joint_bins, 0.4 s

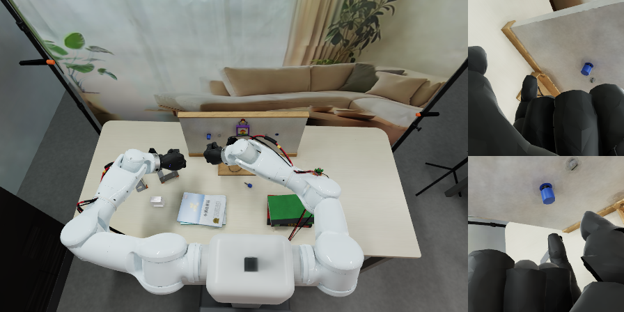R joints -30 -79 17 -73 -135 -36 -20, 550 142 208, 70 -4 -71, 3 -100 9, 31, tips -9 -133 192, -6 -170 191, -20 -127 109, -5 -129 101, 11 -124 92. L joints 47 -20 -33 -87 123 -18 48, 506 318 195, 55 13 -83, 31 -95 5, 42, tips -31 109 192, -31 161 188, -34 122 110, -15 126 104, -3 128 97. Camera -146 24 1277, 52 2 -85, 1 -100 -2

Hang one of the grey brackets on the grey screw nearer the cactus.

134 100 124 167 119 142 132 92 128 128 128 128 128 128 128 128 128 128 128 128 128 128 128 130 134 128 147 123 127 147 93 130 131 127 130 126 127 128 128 128 128 128 128 128 128 128
